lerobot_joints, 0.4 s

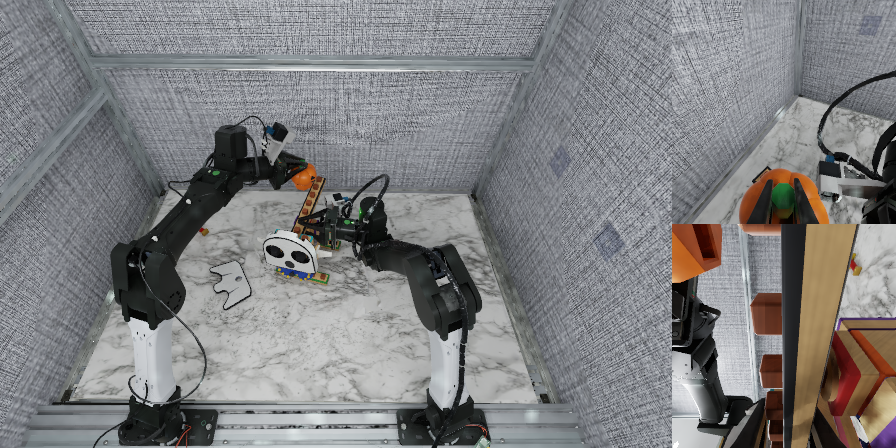R joints 22 116 70 47 -60 90, 419 18 210, 15 99 0, 0 0 -100, 27. L joints -16 121 117 -15 44 15, 531 22 316, 45 -86 -25, -89 -46 -2, 14. Camera -128 -60 869, 64 -1 -77, 0 -100 1
{"right_j1.pos": 21.5, "right_j2.pos": 115.8, "right_j3.pos": 69.6, "right_j4.pos": 46.7, "right_j5.pos": -60.0, "right_j6.pos": 89.7, "right_grip.pos": 28, "left_j1.pos": -16.3, "left_j2.pos": 120.6, "left_j3.pos": 116.7, "left_j4.pos": -15.4, "left_j5.pos": 43.6, "left_j6.pos": 14.7, "left_grip.pos": 15}

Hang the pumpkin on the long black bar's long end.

{"right_j1.pos": 21.5, "right_j2.pos": 115.9, "right_j3.pos": 69.6, "right_j4.pos": 46.7, "right_j5.pos": -60.0, "right_j6.pos": 89.7, "right_grip.pos": 0, "left_j1.pos": -18.9, "left_j2.pos": 128.2, "left_j3.pos": 128.9, "left_j4.pos": -18.8, "left_j5.pos": 39.1, "left_j6.pos": 12.3, "left_grip.pos": 0}
